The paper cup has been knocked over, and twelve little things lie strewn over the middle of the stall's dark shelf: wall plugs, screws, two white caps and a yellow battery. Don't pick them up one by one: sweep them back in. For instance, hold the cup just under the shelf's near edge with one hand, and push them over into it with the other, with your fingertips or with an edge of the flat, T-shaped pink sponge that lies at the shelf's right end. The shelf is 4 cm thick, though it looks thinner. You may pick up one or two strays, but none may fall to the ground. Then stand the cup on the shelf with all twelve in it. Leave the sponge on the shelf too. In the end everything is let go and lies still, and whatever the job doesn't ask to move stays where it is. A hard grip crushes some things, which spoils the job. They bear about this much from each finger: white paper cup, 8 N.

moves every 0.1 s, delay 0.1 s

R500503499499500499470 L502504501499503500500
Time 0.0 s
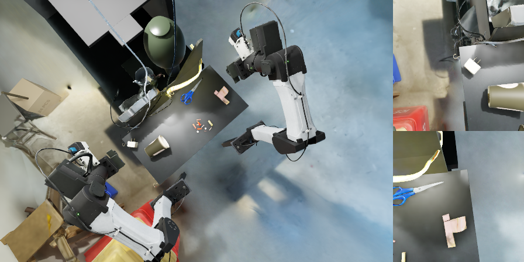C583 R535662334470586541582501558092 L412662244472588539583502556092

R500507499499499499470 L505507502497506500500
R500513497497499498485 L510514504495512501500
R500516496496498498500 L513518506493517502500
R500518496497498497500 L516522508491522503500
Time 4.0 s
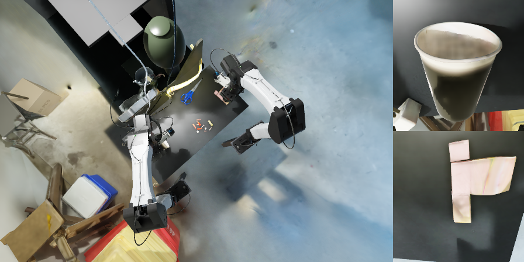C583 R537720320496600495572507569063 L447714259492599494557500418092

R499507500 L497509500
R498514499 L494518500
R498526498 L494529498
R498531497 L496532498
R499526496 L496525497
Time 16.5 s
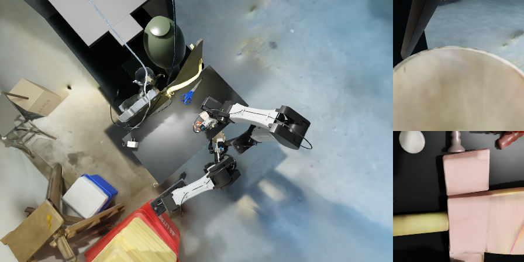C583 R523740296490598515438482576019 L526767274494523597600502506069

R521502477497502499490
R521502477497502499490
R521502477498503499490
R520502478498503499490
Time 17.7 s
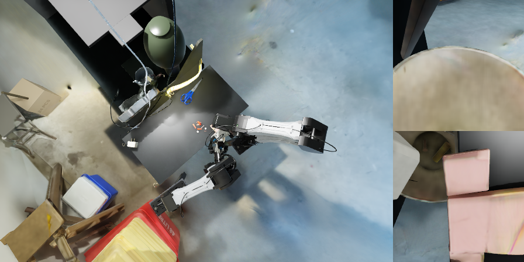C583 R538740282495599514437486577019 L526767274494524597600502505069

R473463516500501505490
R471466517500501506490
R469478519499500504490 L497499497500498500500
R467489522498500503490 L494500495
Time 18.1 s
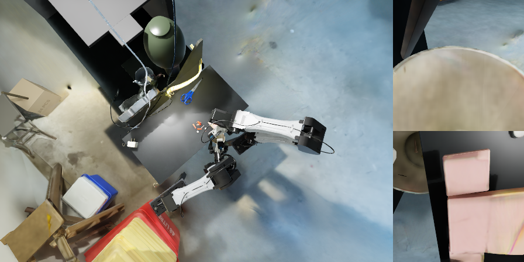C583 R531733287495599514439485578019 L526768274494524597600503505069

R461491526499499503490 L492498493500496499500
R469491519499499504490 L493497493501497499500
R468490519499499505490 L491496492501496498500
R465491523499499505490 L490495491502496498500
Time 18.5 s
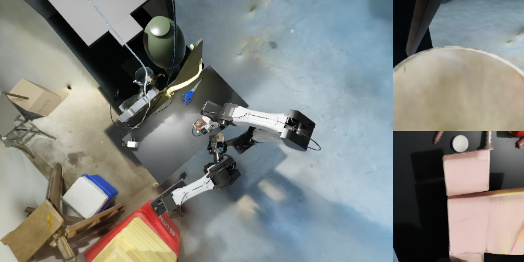C583 R524733293497599513439487578019 L524769273491525596600505508069

R457491528499500505490 L489494489502495498500
R468491520499499505490 L492494490502496498500
R468492521499499505490 L493494490502497498500
R467493522499500505490 L495493490502497497500
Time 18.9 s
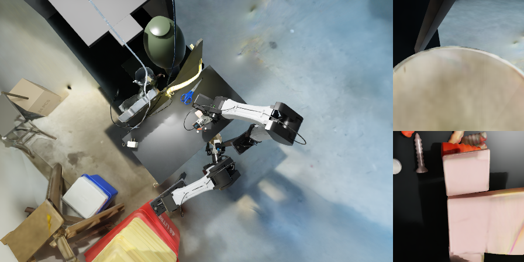C583 R515734300496599513438488578019 L521769271488524596599505512069

R464494524500500505490 L495493490501497498500
R474493517500500505490 L498492492502498497500
R482499511499500504490 L501490495503499496500
R486504509499501504490 L503489496503499496500
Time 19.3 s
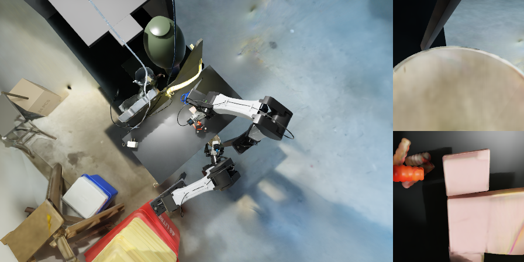C583 R508735305496599513438487577019 L519770270486525596599505513069

R488507508499501504490 L503490496502499497500
R490505506499501504490 L503490496502499497500
R493503504499501503490 L503490496502500497500
R497504502 L504490498502500497500
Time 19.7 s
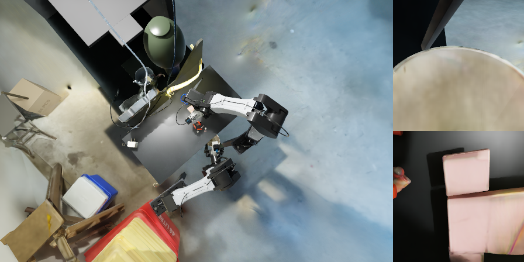C583 R505738306494599514438485577019 L519769269486525596599505514069

R499506501 L503492500
R500507500 L502495501
R502509499 L501497500
R502508499
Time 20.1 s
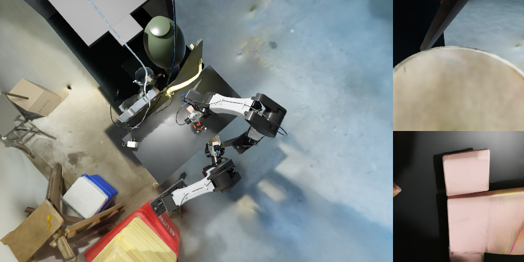C583 R504740306493599515438484577019 L520767269486524596599503514069

R501505499
R502504499
R502504499
R502504499
R502504499
R502504499
R502504499
R502504499
R508503498 L502500502
R515501496 L504500503500501500500
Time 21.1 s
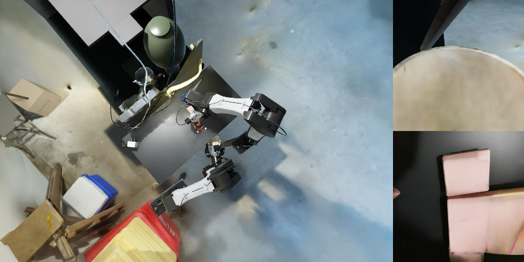C583 R504740306493599515438484577019 L520767269486524596599502514069

R520502490 L504501503
R524502485497501499490 L502501502
R523502481497500499490 L502502502
R522502479497501499490 L502502502
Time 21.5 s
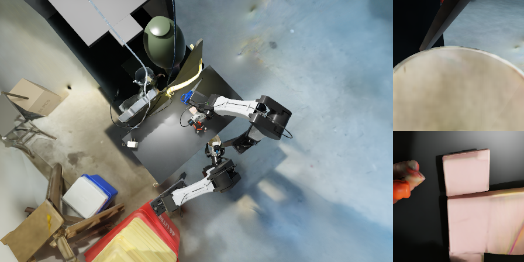C583 R509740304491598516439482577019 L520767269486523596599502514069

R522502477497501499490 L502502502
R521502476497501499490 L502502502
R522502476497502499490 L502502502
R522502477497502499490 L502502502
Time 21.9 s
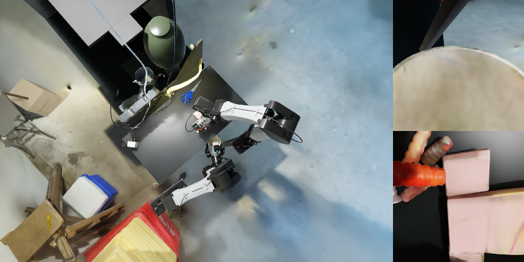C583 R514740298491598516438482576019 L520767269486523596599502514069

R522502477497502499490 L501502502
R522502477497502499490
R522502476497502499490
R522502477497503499490
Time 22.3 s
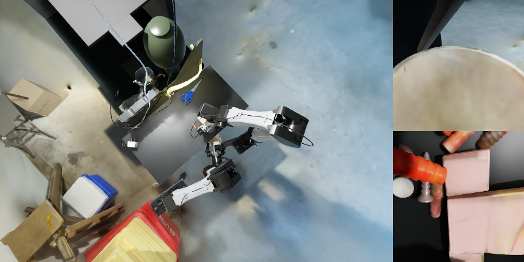C583 R520740292490598516437482576019 L521767269487524596599502513069

R522503477497503499490 L499502499
R522503478497503499490 L499501499
R522503478497503499490 L498501499
R523503478497503499504 L498501500
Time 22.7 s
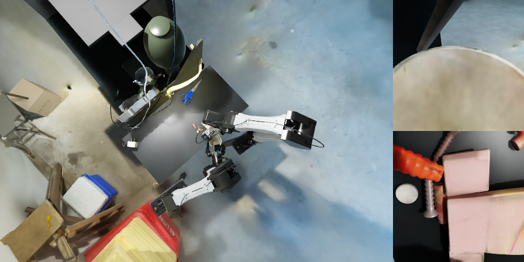C583 R525740286490598516437481576019 L521767269487524596599502513069

R521503479497503499500 L498501500
R520503481497504499490 L499501499
R515503487497504498490
R510503492497504498490 L499501499
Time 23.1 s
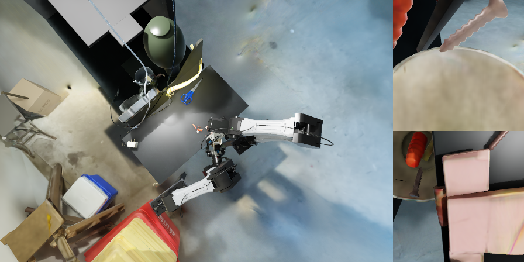C583 R530740281490598516437481576019 L521767269487524596599502513069

R506494496497503498490 L498501500
R504486498497502498490 L498501500
R492474505
R473463513499502505490
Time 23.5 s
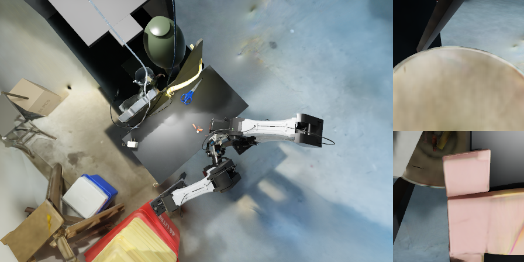C583 R534739280498599514437487577019 L521767269487524596599502513069

R470466513499501507490
R469479517499500505490 L495501496
R467489521498499503490 L491501492500498501500
R461492525498499503490 L488502490500497501500
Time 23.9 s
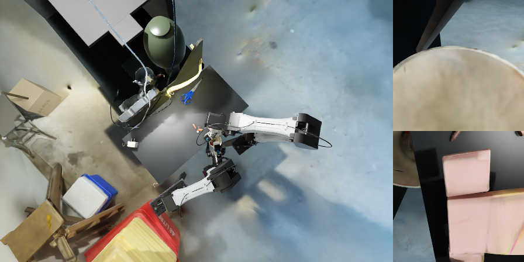C583 R527733285496599515439485578019 L521767269487523596599502513069

R456491526498498504490 L485501489500496501500
R456491526499498504490 L487499488501496500500
R456491527499499504490 L487498489501496499500
R457493528499499505490 L492496492501497498500
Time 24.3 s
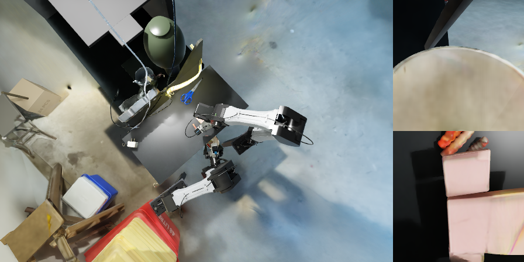C583 R514733294497599514439487578019 L517768266484524596599504516069

R459494527499499505490 L495496495502497498500
R465495523499499505490 L499494498502498498500
R474493516499499504490 L500494499
R482499510499500504490 L501494499
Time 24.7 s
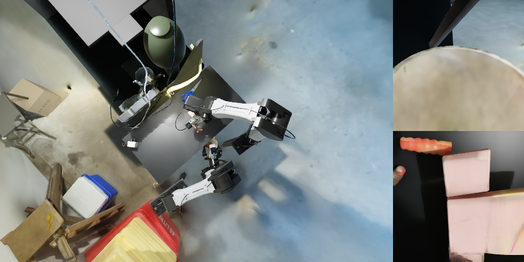C583 R505735301496599514438487577019 L515768265483525595599503517069

R486504507499500505490 L501494499
R489507506498500504490 L501494499
R494508504498501502490 L502494500
R497507502 L501496500
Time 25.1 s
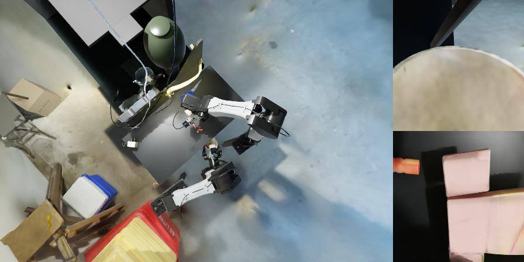C583 R502737302494599515438484577019 L515768265482524595598502518069

R499506501 L501497500
R500507500
R501509499
R502509499
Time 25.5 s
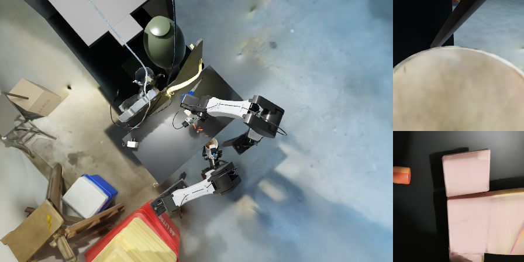C583 R501740303493599515438484577019 L515767265482523596598502518069

R502508499
R501505499
R501505499
R501505499
R501505499
R501504499
R501504499
R501505499
R501505499
R508503499 L502501501
R515501499 L503501503500501500500
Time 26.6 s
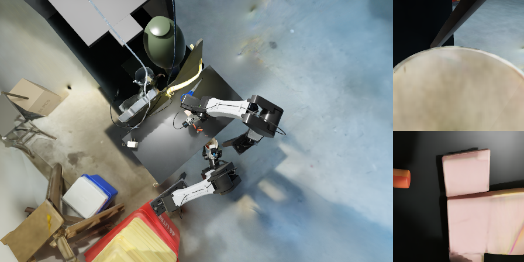C583 R501740302493599515438483577019 L515767265482523596598502518069

R520501493 L504500503
R524501488497501499490 L503501502
R523502483 L502501502
R522501481 L501501502
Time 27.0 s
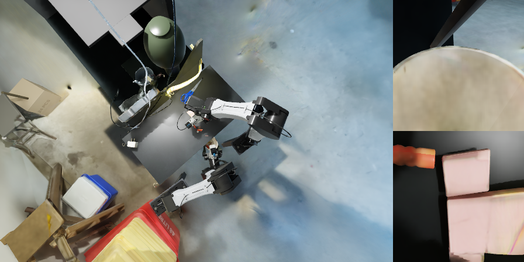C583 R506740301492598516439483577019 L515767265482523596598502518069

R521502479 L502501502
R520502477 L502501502
R520502477 L501502501
R521502477497502499490 L500502501
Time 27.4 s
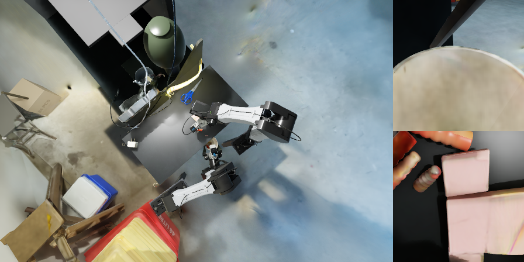C583 R511740295491598516438482576019 L516767265483523596598502517069

R522502477497502499490 L500502501
R523502477497502499490 L500502501
R523502477497502499490
R522502477497503499490
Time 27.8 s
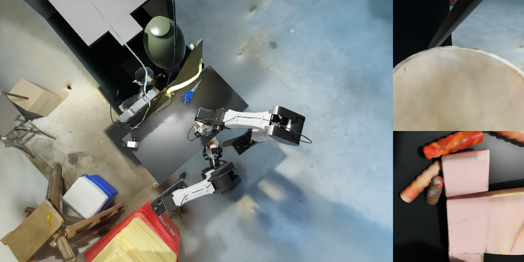C583 R517740289490598516437481576019 L516767265483523596599502517069

R522502478497503499490
R522502478497503499490
R522502478497503499490
R522502478497503499490 L499502499
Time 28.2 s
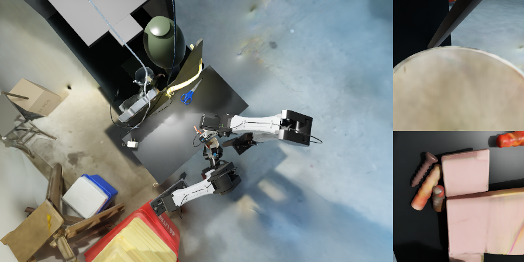C583 R522740282490598516437481575019 L516767265483523596599502517069

R520502480497504499490 L498502499
R519503482497504499490 L498502499
R513502488497504499490 L498502499
R510502492497504499490 L498502499
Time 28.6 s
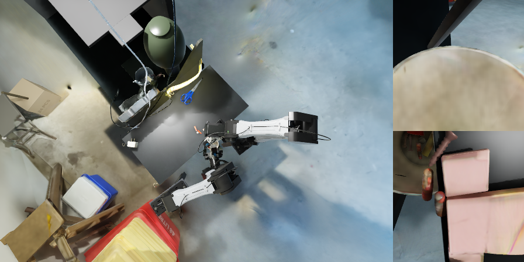C583 R527740278490598516437481575019 L516767265483523596599502517069

R506494497497503498490 L498501499
R504485499497503499490 L498501499
R490474506498502501490
R473463512498501505490
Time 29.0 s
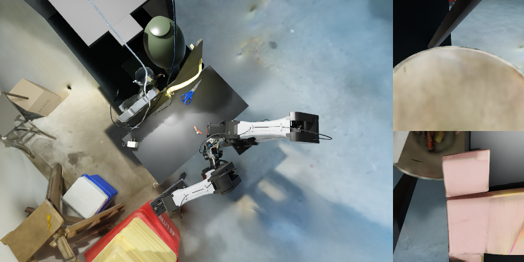C583 R531739278498599516437487577019 L516767265483523596599502517069

R470466512498501506490
R469479516498500505490 L496500497
R467490520498499503490 L494500495500499501500
R462493524498499502490 L492500494500498500500
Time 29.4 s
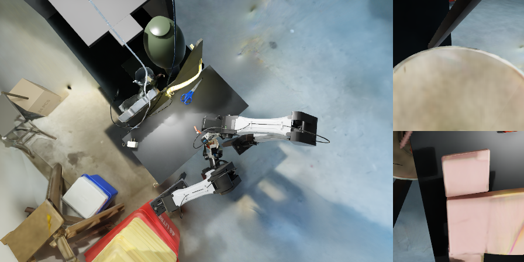C583 R523733283496599516440485578019 L516767265483523596599502517069

R457491526498498504490 L490500493
R456491527498498504490 L490498492501497500500
R456491528498498504490 L492497492501497500500
R457493527499498504490 L495496494
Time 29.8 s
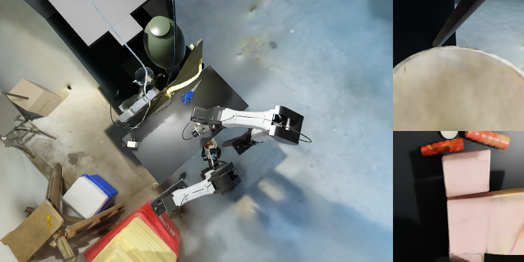C583 R511733292497599515439487578019 L513769263481525595598504519069

R460494526499498505490 L498494496502498498500
R465495523499499505490 L500493498502499498500
R475494516498499504490 L501493498
R482499509498499504490 L501493499
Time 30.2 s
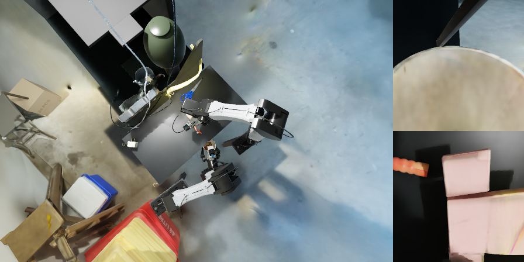C583 R503735298497599515438486578019 L512769263480525595598504520069

R486504506499500504490 L501493499
R488507505499500504490 L502493499
R492507504498501503490 L503493500
R496505503 L503494501
